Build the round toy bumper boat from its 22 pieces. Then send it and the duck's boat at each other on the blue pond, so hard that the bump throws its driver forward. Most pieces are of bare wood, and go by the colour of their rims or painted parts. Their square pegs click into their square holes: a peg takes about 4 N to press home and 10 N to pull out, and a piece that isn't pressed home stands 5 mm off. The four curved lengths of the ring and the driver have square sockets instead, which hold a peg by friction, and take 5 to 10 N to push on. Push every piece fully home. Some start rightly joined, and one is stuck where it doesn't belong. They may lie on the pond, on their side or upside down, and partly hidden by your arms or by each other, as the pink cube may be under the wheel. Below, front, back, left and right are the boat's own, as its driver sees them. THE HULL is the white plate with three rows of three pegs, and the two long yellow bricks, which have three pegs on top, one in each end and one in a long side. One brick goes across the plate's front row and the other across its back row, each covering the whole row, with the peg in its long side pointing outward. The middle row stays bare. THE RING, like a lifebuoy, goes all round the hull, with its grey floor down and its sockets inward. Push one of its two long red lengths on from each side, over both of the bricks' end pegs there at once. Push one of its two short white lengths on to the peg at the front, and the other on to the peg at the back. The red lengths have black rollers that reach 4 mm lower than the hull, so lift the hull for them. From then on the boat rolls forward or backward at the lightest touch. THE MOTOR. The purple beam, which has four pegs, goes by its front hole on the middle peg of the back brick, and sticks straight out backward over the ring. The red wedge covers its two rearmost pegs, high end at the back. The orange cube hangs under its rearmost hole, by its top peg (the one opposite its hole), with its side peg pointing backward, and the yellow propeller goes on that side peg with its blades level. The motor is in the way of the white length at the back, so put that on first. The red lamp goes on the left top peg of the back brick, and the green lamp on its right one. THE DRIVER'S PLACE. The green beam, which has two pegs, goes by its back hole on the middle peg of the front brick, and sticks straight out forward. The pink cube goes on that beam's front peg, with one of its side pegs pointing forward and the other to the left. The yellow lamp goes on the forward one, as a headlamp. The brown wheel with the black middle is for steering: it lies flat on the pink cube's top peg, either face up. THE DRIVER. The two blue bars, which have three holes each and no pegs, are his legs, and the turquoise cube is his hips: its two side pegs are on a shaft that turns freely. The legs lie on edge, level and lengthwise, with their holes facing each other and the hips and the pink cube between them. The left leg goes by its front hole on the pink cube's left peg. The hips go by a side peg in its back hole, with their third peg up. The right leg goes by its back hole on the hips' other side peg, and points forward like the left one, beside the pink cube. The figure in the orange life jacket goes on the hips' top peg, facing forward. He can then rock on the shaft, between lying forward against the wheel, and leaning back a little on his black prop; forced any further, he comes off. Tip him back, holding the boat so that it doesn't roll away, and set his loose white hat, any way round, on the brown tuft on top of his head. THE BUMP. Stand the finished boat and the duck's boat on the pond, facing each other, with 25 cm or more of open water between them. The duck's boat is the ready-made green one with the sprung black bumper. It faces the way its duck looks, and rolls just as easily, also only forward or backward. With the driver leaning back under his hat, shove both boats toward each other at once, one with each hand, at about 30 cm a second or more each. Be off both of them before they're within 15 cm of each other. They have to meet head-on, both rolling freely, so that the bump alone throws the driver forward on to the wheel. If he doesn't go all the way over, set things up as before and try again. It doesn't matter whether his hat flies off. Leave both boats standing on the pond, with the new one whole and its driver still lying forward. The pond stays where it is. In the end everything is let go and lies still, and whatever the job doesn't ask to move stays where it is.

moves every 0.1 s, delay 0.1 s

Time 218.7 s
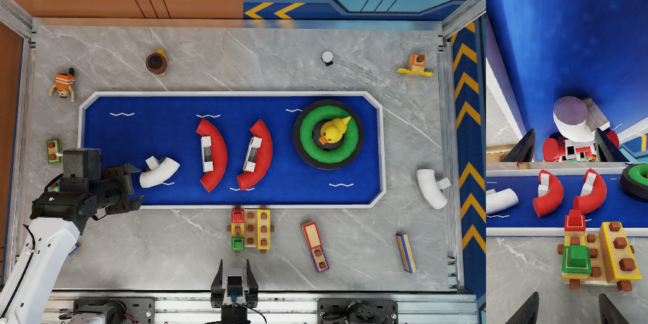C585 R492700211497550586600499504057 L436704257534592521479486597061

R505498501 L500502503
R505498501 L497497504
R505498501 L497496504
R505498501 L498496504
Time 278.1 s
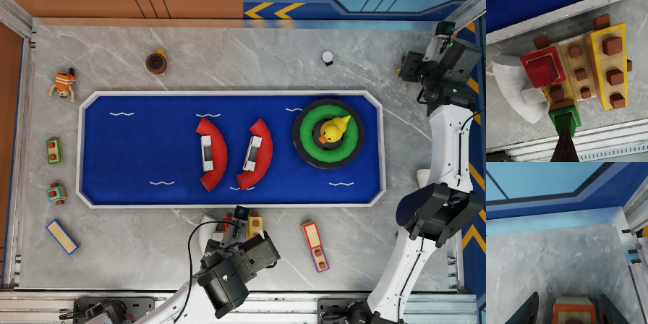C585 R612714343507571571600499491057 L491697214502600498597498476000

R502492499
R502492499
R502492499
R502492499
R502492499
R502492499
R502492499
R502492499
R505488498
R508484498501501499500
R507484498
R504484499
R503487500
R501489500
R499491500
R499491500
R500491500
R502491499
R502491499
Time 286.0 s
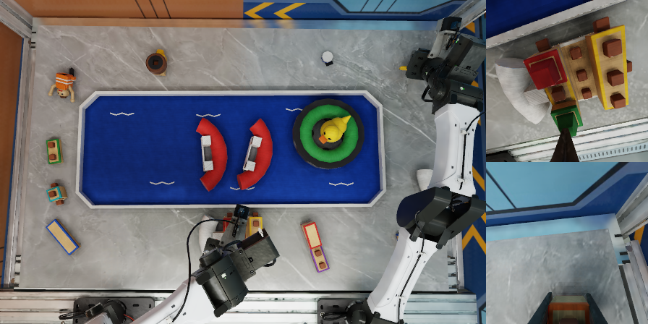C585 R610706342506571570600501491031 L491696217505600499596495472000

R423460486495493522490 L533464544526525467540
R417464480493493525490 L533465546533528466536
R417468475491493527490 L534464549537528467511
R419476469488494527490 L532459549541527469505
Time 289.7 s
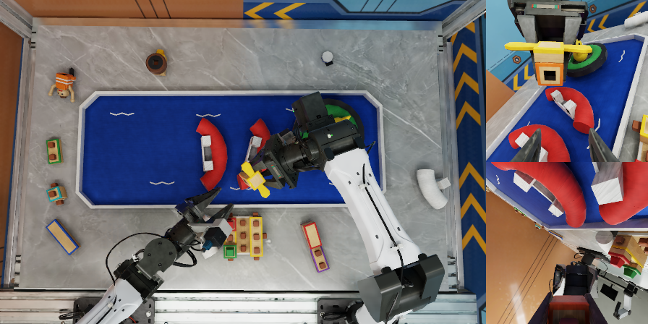C585 R498679260420554475555550433031 L488686249571526565553542426048

R500500497497500500490 L509465504509502492500
R500501498 L509465504508502492500
R500501498 L508465505508501492500
R500501498 L508465504508502492500
R500501498 L508465505509502492500
R501501498 L508465505509501492500
R501501498 L509465504509502492500
L509465504508502492500
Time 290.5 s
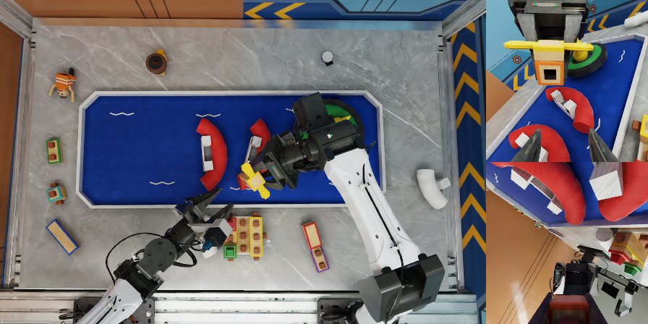C585 R498678260419553474554549432031 L488686249571526565553542426048

R500501499 L508465505508501492500
L509465504508502492500
L508465504508502492500
L508465505509501492500
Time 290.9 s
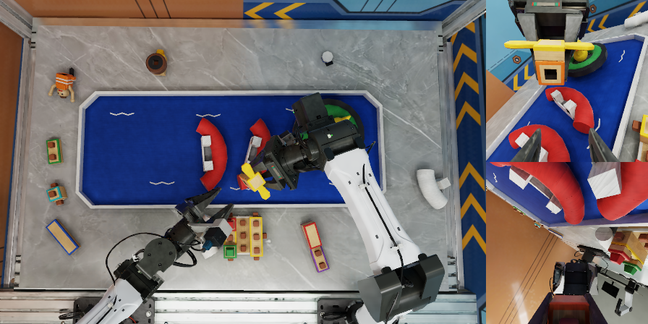C585 R498678260419553474554549432031 L488686249571526565553542426048

L509465504508502492500
L507462504510502491500
L505459504512503490500
L506456503513504489500
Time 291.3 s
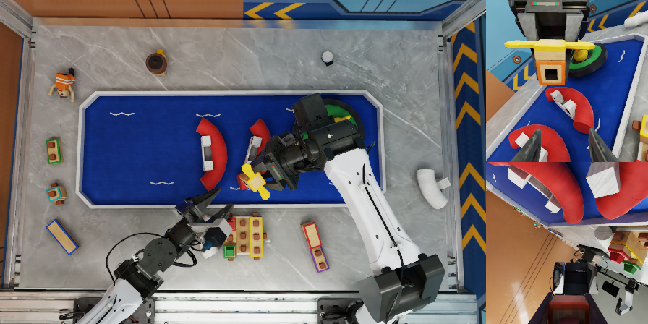C585 R498678259420553473555548432031 L488686249571525565553542426048

L506455502514505489500
L509460502512505490500
L512465501511505492500
L514469502509505492500
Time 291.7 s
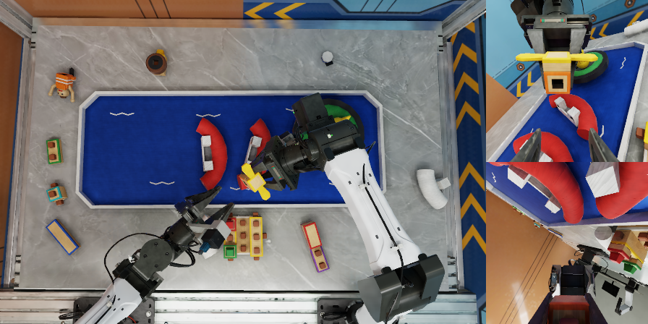C585 R498678259420553473555548432031 L489683249574520565552544427048

R500502500 L516471503508504493500
R500502500 L514468503509504492500
R500502500 L511466504509502492500
R500502500 L507467503508501492500
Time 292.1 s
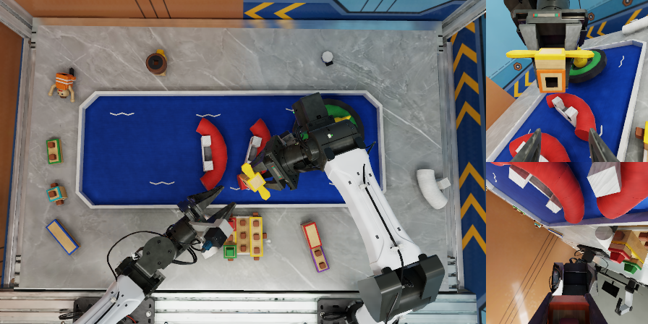C585 R498678259419553474554549432031 L490684249574521564552543426048

R500502500 L507467503508501492500
R500502500 L507467503508501492500
R500502500 L507467503508502492500
R500502500 L507467503508502492500
R500502500 L507467503508501492500
R500502500 L507467503508502492500
R500502500 L507467503508502492500
R500502500 L507467503508502492500
L508467502508502492500
L508467502508502492500
L507469503507502493500
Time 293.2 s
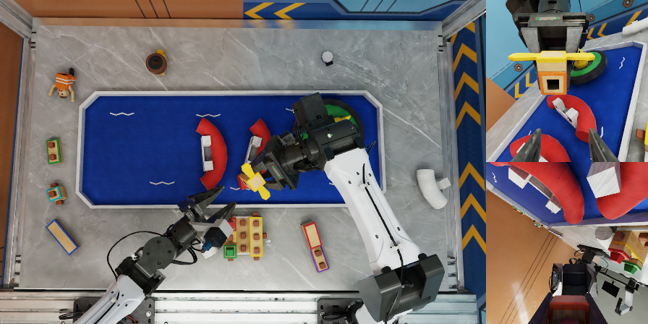C585 R498678259420553473555548432030 L490683250574520564552544427048

L506471503507501493500
L506472502506501493500
L505473502506501494500
L505473502506501494500
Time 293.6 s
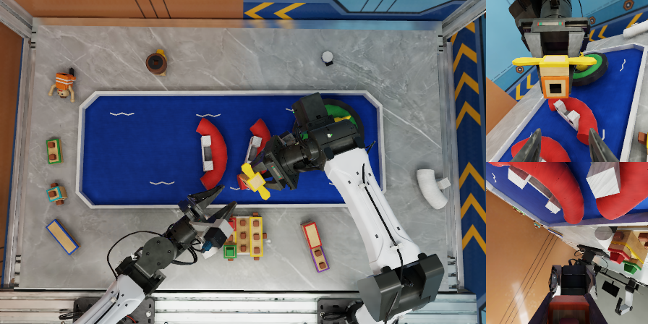C585 R498678259420553473555548432030 L490683250574519564552544427048

L505473502506501494500
L505474502506501494500
L505474502506501494500
L505474502506501494500
L505473502506501494500
L505473502506501494500
L505475501506501494500
L504478500505501495500
L504480500505501495500
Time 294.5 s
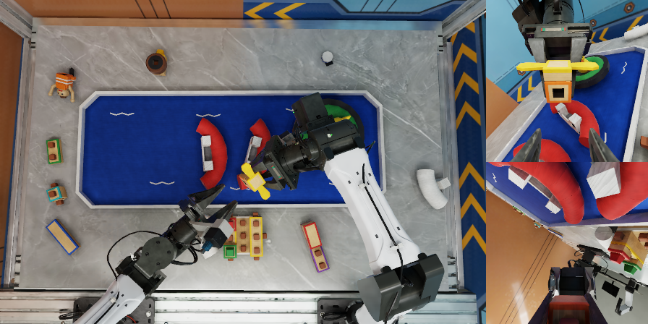C585 R498678260420553473554548432030 L491681250574518565553544427048

L504481500504501495500
L504481500504501495500
L504481500504501495500
L504481500504501495500
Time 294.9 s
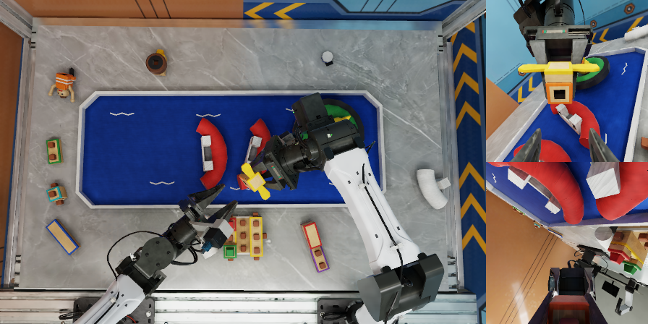C585 R498679259420553473555548432030 L491681250574517565553544428048

L510482503504502495500
L516483505503502495500
L516484505503502495500
L515489506502502496500
L512492507501501497500
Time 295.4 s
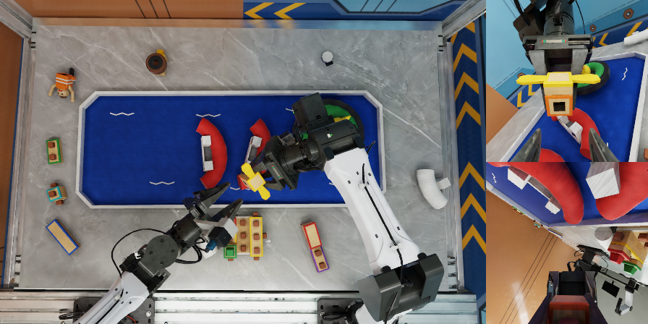C585 R498679259420553473555548432030 L494679251576515564552545427048

L512492507501501497500
L511489506502501496500
L511489505502501496500
L510488505502501495500
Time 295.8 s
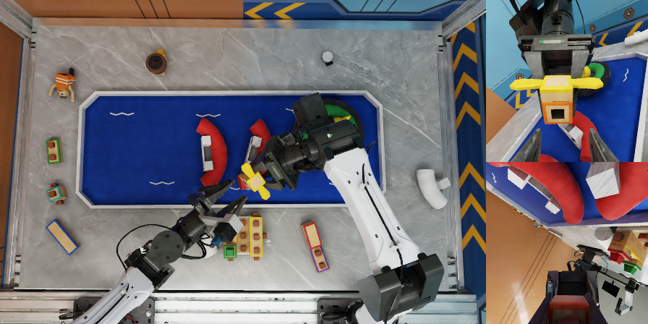C585 R498679259420553473555548432030 L496680253576516563552544427048

L506488504503500496500
L501489504502499497500
L500490503502500497500
L501490503502500497500
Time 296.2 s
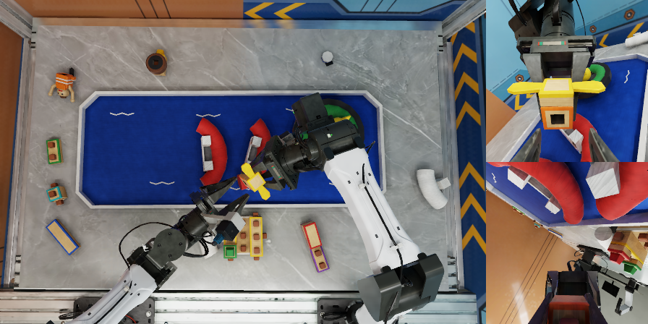C585 R498679259420553473555548432030 L497680254576515563552544427048

L502490502502500498500
L502491501502500498500
L502490501502500497500
L502490502502500497500
L501490502502500497500
L501490502502500497500
L502491501502500498500
L502490501502500498500
L502490501502500497500
L501490502502500497500
L501490502502500498500
L501490502502500498500
L502490501502500497500
L502491501502500498500
L502490501502500498500
L501490502502500498500
L501490502502500497500
L501490502502500497500
L502490501502500498500
L502490501502500498500
L502490501502500497500
L501490502502500497500
L501490502502500498500
L505489505502500497500
L508489507502499496500
L510488509502499496500
L508490509502499496500
L508490507502499496500
L509490507502500497500
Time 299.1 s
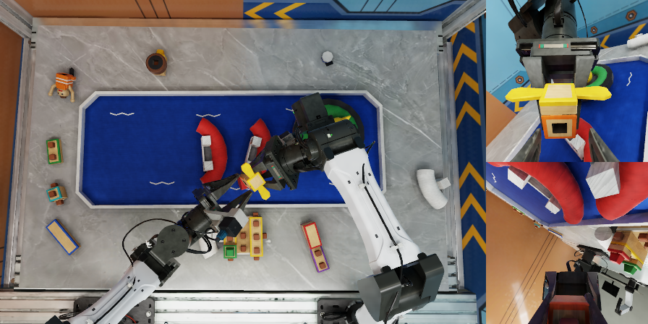C585 R498679259420553473555548432030 L499679256576514563553544427048

L508491506502500497500
L505491505502500497500
L501494502501500498500
L501494502
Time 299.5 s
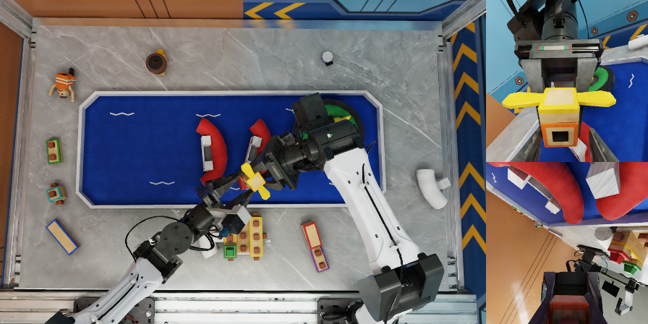C585 R498679259420553473555548432030 L500679257576514563553544427048

L501493502
L501494502
L501494502
L501493502
L501493501
L502494501
L502494501
L501493502
L501493502
L501493502
L501493501
L501494502
L501494502
L501494502
L501493502
L501493501
L501494501
L501494501
L501493502
L501494502
L501494501
L501494501
L501493501
L501494502
L502489502502499497500
L502484502503499496500
L502488502502499497500
L501491502
L501494502501500498500
L501494502
L501494502
L501494501
L501494501
L501494501
L501494502
L501494502
L501494502
L501494501
L501494501
L501495501
L501495502
L501495502
L501495501
L501495501
L501495501
L501495501
L501495501
L501495501
L501496501
L500497501
L500498501
